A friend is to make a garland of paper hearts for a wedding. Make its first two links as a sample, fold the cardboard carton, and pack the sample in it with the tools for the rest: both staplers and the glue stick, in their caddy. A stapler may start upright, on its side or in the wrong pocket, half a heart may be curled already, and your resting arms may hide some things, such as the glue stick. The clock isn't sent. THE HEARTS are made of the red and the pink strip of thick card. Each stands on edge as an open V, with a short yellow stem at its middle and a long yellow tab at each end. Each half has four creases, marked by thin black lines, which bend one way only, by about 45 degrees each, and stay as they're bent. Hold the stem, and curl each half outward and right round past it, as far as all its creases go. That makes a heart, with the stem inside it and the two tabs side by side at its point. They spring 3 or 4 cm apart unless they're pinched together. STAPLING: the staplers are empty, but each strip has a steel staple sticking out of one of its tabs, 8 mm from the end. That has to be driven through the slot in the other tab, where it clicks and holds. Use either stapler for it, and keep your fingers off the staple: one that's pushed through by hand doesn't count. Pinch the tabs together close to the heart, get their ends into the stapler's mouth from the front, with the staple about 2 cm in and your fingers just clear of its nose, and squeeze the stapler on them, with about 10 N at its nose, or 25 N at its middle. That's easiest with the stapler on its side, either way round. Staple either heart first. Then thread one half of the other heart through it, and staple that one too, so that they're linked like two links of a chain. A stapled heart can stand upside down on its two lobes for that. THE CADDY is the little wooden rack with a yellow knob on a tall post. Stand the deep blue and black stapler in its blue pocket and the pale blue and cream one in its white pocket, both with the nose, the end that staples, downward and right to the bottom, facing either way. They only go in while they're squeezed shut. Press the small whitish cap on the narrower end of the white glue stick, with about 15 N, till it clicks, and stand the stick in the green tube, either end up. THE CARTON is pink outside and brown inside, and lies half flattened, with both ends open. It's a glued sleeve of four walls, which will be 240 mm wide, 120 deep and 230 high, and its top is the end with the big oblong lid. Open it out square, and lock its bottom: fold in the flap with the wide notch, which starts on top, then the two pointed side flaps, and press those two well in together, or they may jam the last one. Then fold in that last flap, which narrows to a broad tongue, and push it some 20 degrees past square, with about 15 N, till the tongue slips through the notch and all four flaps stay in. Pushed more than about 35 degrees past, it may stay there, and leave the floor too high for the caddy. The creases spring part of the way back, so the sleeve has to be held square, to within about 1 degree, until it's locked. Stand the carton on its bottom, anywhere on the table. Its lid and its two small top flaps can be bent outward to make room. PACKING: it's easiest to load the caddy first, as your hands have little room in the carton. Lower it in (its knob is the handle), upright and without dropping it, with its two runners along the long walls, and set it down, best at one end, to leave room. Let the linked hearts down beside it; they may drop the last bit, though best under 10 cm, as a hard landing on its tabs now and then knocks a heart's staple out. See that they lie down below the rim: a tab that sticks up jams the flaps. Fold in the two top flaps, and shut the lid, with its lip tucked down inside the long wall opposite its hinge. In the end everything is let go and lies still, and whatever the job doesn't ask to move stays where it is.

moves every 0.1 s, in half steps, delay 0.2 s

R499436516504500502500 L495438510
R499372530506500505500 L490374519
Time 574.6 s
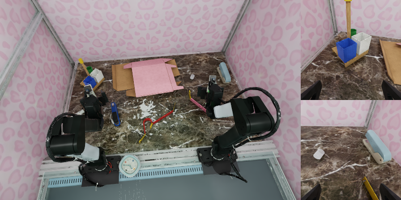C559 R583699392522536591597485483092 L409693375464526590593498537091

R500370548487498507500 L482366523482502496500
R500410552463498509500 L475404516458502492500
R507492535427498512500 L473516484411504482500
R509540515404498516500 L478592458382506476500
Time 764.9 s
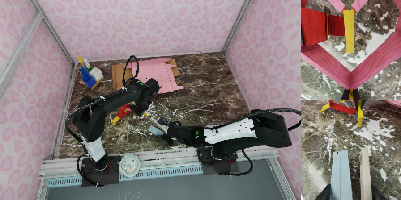C559 R507707323438565545559500581060 L479700348491599510564498577003

R491458515507506517500 L518524481
R491468515507506513500 L514522483
R493476513505506510500 L511520485
R493482513505506506500 L511518485
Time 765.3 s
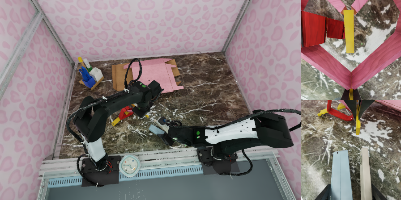C559 R507706323438563546560500580060 L482702347491599510563498577003

R491488513505506506500 L511518485
R491486513505506506500 L509518487
R489480513505506508500 L507516487
R487472513505506510500 L505516488
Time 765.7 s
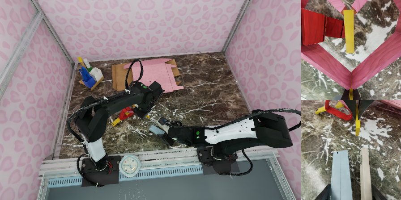C559 R508708323439565546560499580060 L483703346491599510563497578003

R487470513507506513500 L505516488
R487470513507506513500 L505516488
R487470513505506512500 L505514488
R487470513505506512500 L505514488
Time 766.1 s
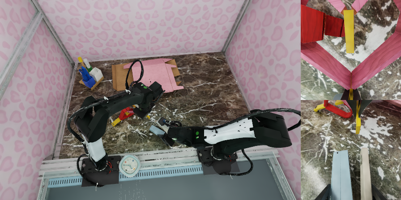C559 R508708323440565546560498580060 L483703346492599511563497578003

R487472511505504510500 L505512490
R487472511505504510500 L505510492
R487472511505504510500 L505510492
R487472511505504510500 L503510492
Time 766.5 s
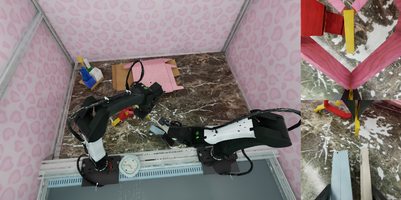C559 R508708323440565546560498580060 L483704346491599510563497578003

R487470511505504510500 L503510492
R487472511505504510500 L503506492
R487472511505504510500 L505504492
R487472509505504510500 L505504492
R487474509503504510500 L505504492
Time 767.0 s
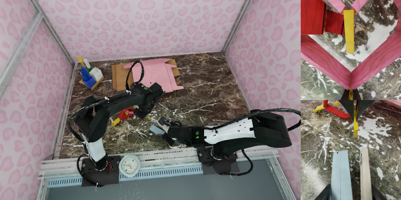C559 R508708324440565547560498580060 L483704345491599510563498578003

R487474507503504510500 L505504494
R487476507503502510500 L505504494
R487474507503502510500 L503504494
R487476507503502510500 L503504494
R488476505503502510500 L503504494
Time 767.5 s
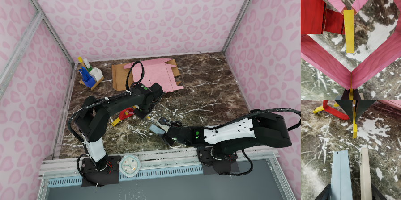C559 R508708324440564548561498579060 L483704345491599510563498578003

R488476505503502508500 L505502494
R490478505503502508500 L505502494
R490478505503502508500 L504502496
R490478505503502508500 L502502496
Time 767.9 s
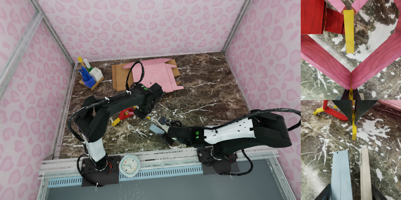C559 R508707324440564548561498579060 L483704345491599510563498578003

R490478505503502508500
R490478505503502508500
R490478503501502508500
R490482503501502506500
R492486501
R492488501
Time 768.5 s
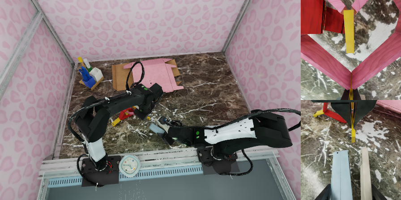C559 R508706325439562549562498579060 L483705345492599509563498578003

R492490499
R490490499
R490490499
R490490499
R490490499
R490490499
R492490499
R490490499
R492490501
R492492501
R494492499
R494494497
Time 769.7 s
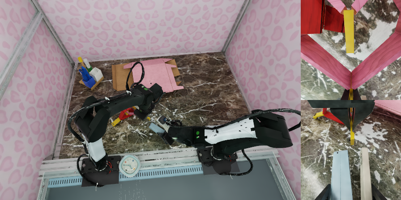C559 R507706325439562550562498578060 L484705344492599509563498578003

R494494499
R494494499 L500500500
R494494499 L502502500500502500498
R494494497 L506504501500504500498
R494494499 L510506501500506498498
R494494499 L512506501498506496498
R494494499 L512508501498506496498
R494494499 L514510499498506498498
R494494499 L514510497498506498498
R494494499 L517510493498506500498
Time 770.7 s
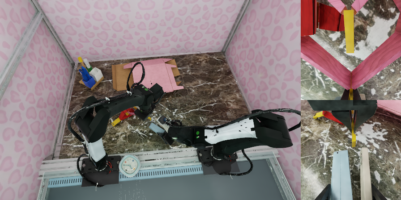C559 R507706325439562550562498578060 L485705344494599509563496577003

R494494499 L517510491
R494494499 L521510488
R494494499 L523510488
R494494499 L527508490498500496498
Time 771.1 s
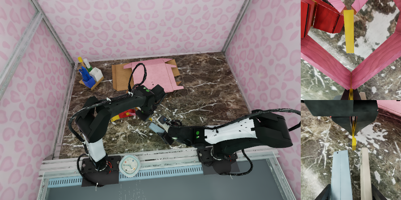C559 R507705325439562550562498578060 L487705343494599510565496576003

R494494499 L527506490
R496496500 L529504492499498494498
R496496498 L526504496499498494498
R496496498 L523508494496498496498
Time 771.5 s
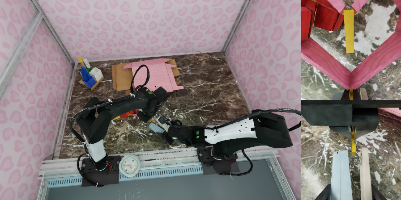C559 R507705325439561550562498578060 L489705341494599511566496575003

R496496500 L517510491
R496496500 L515510493
R496496500 L513510493494498497498
R496496500 L510512495494498497498
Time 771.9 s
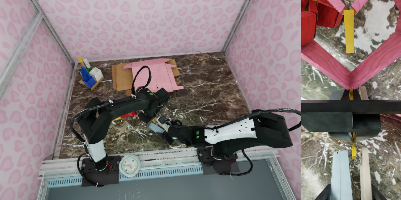C559 R507705325439561550562498578060 L490705340494599512566495575003

R496496500 L508512495494498499498
R496496500 L508510495494498497498
R496496500 L508510495494498497498
R498496500 L508510495494498497498
R496496500 L508510495494500497498
R496496500 L508510495494500497498
R498496500 L508510495494498497498
R496496500 L508510495494498497498
R496496500 L508510495494500497498
R496496500 L508510495494500497498
R496496500 L508510495494500497498
R496496500 L508510495494500497498
R498496500 L508510495494500497498
R498498502 L511510493494500497498
L513510489494500497498
R498496500 L513508491494500497498
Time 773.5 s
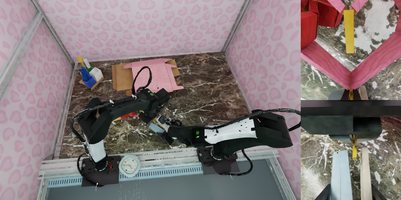C559 R507705325439562550562498578060 L491706340494599512566495575003

R496496500 L513506491494498497498
R496496500 L511506491494498495498
R494494501 L511504491494498495498
R494494501 L511504491494500495498
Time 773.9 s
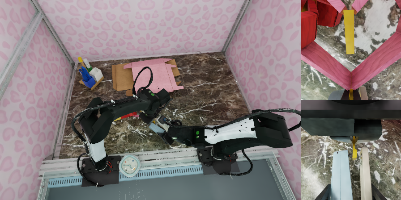C559 R507705325439562550562498578060 L491706340493599512566496575003

R494494501 L511504491494500495498
R494494499 L511504491494500495498
R494494499 L511504491494500495498
R494494499 L511504491494500495498
R494494501 L511504491494500495498
R494494501 L511504491494500495498
R494494501 L509504491494500495498
R492492499 L509502491494500495498
R492492499 L509502491494500495498
R492492499 L509502491494500495498
R494492501 L509502491494500495498
R494492501 L509502491494500495498
R494492501 L509502491494500495498
R492492501 L507502491494500495498
R492492501 L507502493496500496498
R492492501499500506500 L507502493
R492492499499500506500 L507502493
R492492499499500506500 L507502493
R492492499499500506500 L507502493
R492490501499500506500 L507502493
R492492501499500506500 L507502493
R492492499499500506500 L507502493
R490492499499498506500 L507502493
R492490499499500506500 L505502492
R492492499499500506500 L506502495
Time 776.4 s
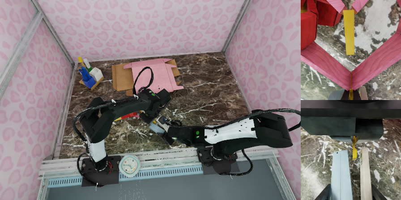C559 R508706325440563549562497578060 L491707340493599511566496575003

R490492499499498506500 L506502499
R492490499499500506500 L506502499
R492490499499500506500 L506502499
R490490499499498506500 L508502499
R492490501499500506500 L508502499
R492490499499500506500 L508502499
R490492499499498506500 L508500499
R490490499499498506500 L508502499
R490490499499498506500 L508500499
R490490499499498506500 L508502499
R490490499499498506500 L508500499
R490490499499498506500 L508500499
R490490499499498506500 L508500499
R490490499501498506500 L508500499
R492490499 L508500499
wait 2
R500500500500500500460
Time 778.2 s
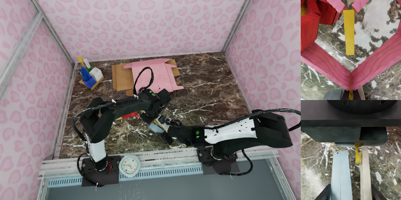C559 R507705325438562549562499579060 L492707340494599511566495575003

R500500500500500500460
R498500498500500502460
R498500498500498502460
R498500498500498502460
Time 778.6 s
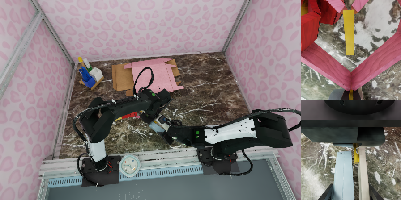C559 R507705325439561550562498578053 L492707340494599510565496576003

hold
hold
hold
hold
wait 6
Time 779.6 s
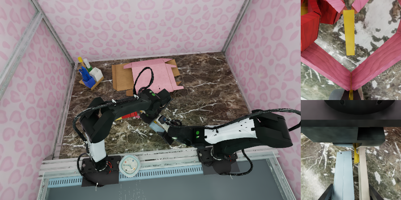C559 R507705325439561550562498578053 L492707340494599510565496576003

hold
R498498500500500500504
hold
R498498500500500500508 L500500502
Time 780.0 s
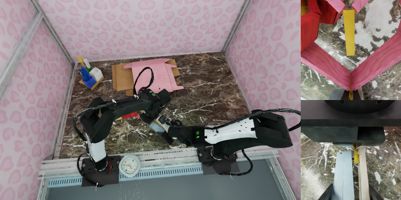C559 R507705325438561550562499578053 L492707340494599510565496576003

hold
R498498500500500500514
hold
R502500502500502498496
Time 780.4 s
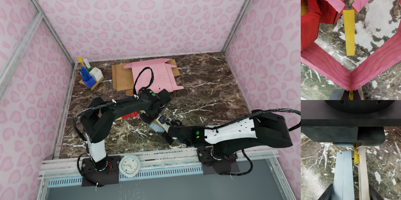C559 R507705325438561549562499579056 L492707340494599510565496576003

R518518502499502488489 L496500504
R528536498498502480494 L489500513
R532542499498502476500 L482498519
R532544499498502476500 L474496526
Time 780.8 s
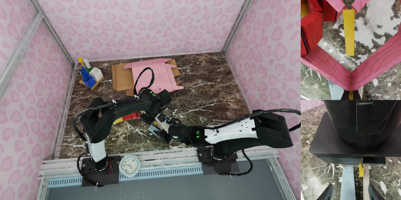C559 R502699325431554549561505579056 L493707339495599509566497575003

R532544499498502476500 L463494535
R532544499498502476500 L456474540
R534546497498502474500 L450458548506500505498
R534546497498502474500 L452436548510502505498
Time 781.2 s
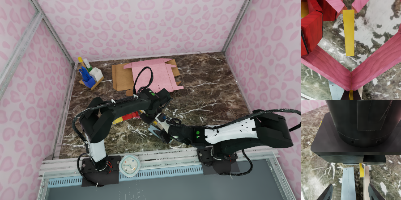C559 R502699325431553549561505579056 L493706339498600507566496575003

R534546499498502474500 L454414546518502506498
R534546499498504474500 L454394550525504508498
R534546499498502474500 L451378556533502509498
R530548499496502474500 L425376556533506515498
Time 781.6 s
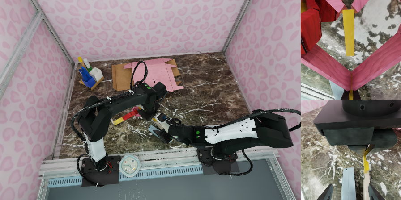C559 R502699325431553549561505579056 L493702341506600500565496576003

R528550502494504473500 L397382549530510521498
R526552500492502473500 L392406541528510526498
R524554500492502471500 L375432531523516530498
R526558498490502471500 L363454524519520534498
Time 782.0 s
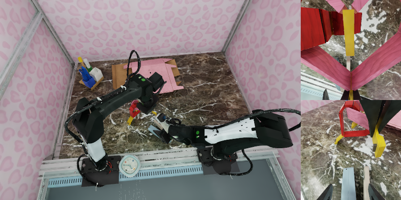C559 R502699325431553549561505579056 L492689345512599503566489575003

R528558498490502471500 L358464522517522536498
R530560499490502471500 L347474525517526536498
R530560499488502471500 L347478527517532534498
R528560496488502471500 L345480529519534532498
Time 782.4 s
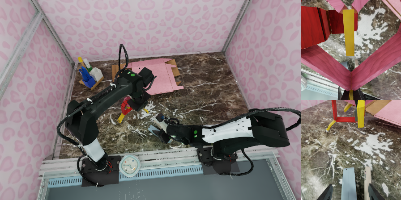C559 R501701326432555548561505579056 L481685346510599502571492570003

R530556497490502473500 L369476525519530532498
R537560495490502473500 L372478523519532532498
R541564493490502471500 L367480525519534532498
R545568494489502469500 L351482523517534532498
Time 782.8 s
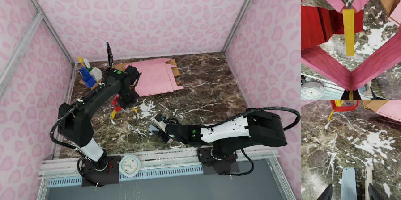C559 R500703326433558547560505579056 L468686348510600500578492562003

R545566494490502471500 L370478523519528532498
R545564494490502471532 L372478521517532532498
R547562494490502471532 L368482519515534531498
R547564492492504471517 L352484519515536533498
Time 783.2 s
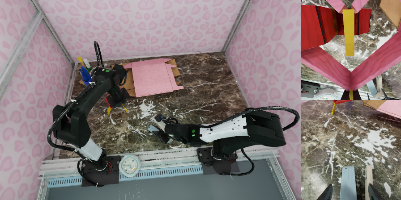C559 R501704326434559546560505580063 L456687350510599500585491553003

R547562494492504471500 L368484515515530533498
R547562492492504471500 L376482517515532535498
R549562494492504471500 L372482523513534535498
R547560492492504471500 L357484530511536535498
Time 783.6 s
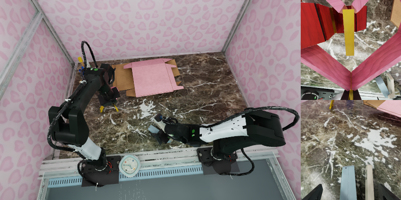C559 R501704326434559546560505580087 L444688352512599500590490543003

R547560492492502471500 L365484527511530535498
R547560492492502471500 L367484525509532535498
R547560492492502471500 L364482516509536535498
R547560492492502471500 L352480517509538535498
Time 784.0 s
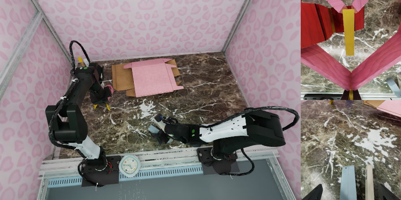C559 R501704326434559546560506580087 L433689355512599501594488532003

R547560492492502471500 L367480509507530535498
R547528490494504477500 L381482506505530535498
R545490488495504484500 L390484501503528534498
R533474491497502492500 L402484500503524534498
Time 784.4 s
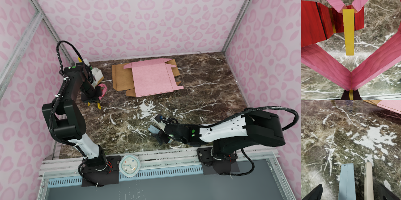C559 R502706326436562545561504579087 L420690358513599503597487521003

R525448492500502498500 L394484497503520534498
R517438491500502498500 L390484497501522534498
R513446491 L398484497501518534498
R528444504501500492500 L395504483497520534498
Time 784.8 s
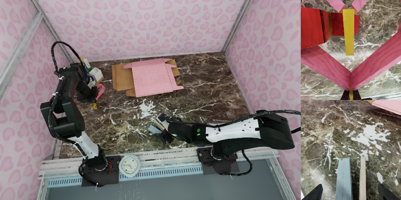C559 R506701325437563545562505579087 L415691359514599503598486512003

R549452516500500482500 L396524469491522531498
R549464514498498482500 L404524468491520531498
R556470527498494478485 L415526465493514534498
R563488534496490472485 L429518468499512536498
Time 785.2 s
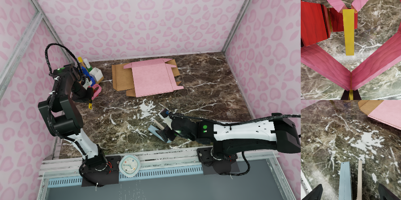C559 R508691326436561546562507578087 L408694359515599503599485505003

R563494536495488469492 L432508472503510536498
R564496532494482475486 L434510474501508536498
R564502528494478477486 L434514476501506536498
R572506530494476479492 L434524470495504534498
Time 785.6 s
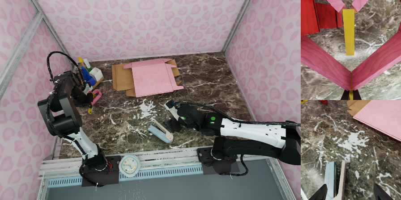C559 R517687335442566547565503576070 L406702356516599501599484501003

R553502515493476483500 L434518470493504534498
R543504510493472489485 L439518465489504531498
R539508509491472493485 L443522459487504531498
R546514520489474493492 L446530455485504529498
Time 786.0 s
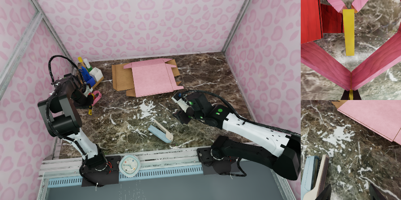C559 R528688344446572544564500577056 L405706357514599505599486501003

R546514522488474495500 L446536451483504529498
R542508520492474499486 L448540449480504526498
R543500518497474506486 L450542446478502526498
R541492518501474510493 L451546444476500526498
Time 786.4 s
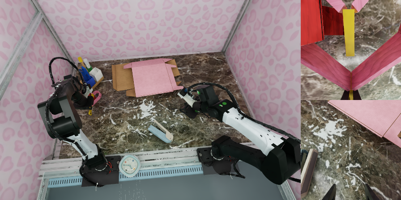C559 R538691351447575540562502579042 L404707357512599509599488499003

R538488521503476514500 L453550440474500524498
R540490524507476517500 L453552438472500524498
R544490526510478521500 L453552438470500523498
R546488530516480523500 L453554436468500523498
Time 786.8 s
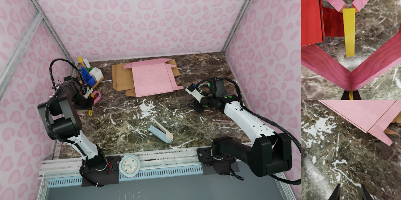C559 R548692359444573539560503580031 L404708358511599512599489498003

R526482524516480521500 L453554436468500523498
R526488522520482524500 L454554434468500523528
R532496523524486528500 L454554434466498521528
R532500519520490526500 L453540440470500523519
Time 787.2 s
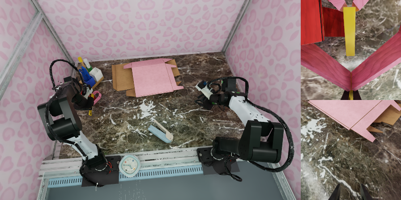C559 R558694365439567542559503581031 L404709357511599513599489498007

R521498514520490524500 L441498467485500531500
R507494507518490522500 L436484476491500533500
R496494498512490519500 L436484476491502533500
R491496489505492514500 L436484476491502533500
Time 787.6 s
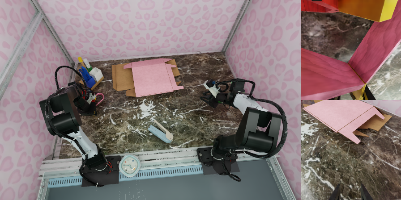C559 R567695372434556550560498580031 L406718352515599503599485499029

R481496482499490512500 L433458484495500536500
R480500480495492512500 L429430490501500538500
R482502478493492511500 L426404498505500539500
R482504476491492511500 L424384501509500541500
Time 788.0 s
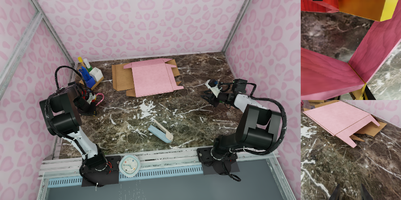C559 R568694374433551554559493581031 L406717352515599503599485499030

R482504474491492511500 L431378490503500538500
R482504474489492511500 L438388473495498536500
R482504476489494511500 L443406461489498533500
R482504474489494513500 L446418455487498531500
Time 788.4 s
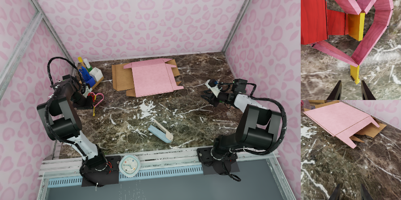C559 R568693374432550554558492581031 L403704357512599512599489498030

R482504476489494513500 L446428455487498531500
R482504476489494513500 L443438459489498533500
R482506476489494511500 L445460457487498531500
R482506474489494511500 L446476455485498531500
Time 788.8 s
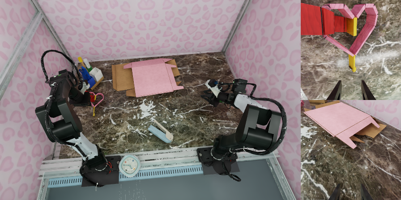C559 R568693374432550554558492581031 L404696357512599510599488498030

R482506474487494511500 L445484457483500531500
R482506474487494511500 L443490459483500531500
R482506474487494511500 L445494457483500531500
R482506474487494513500 L445500457481500529500
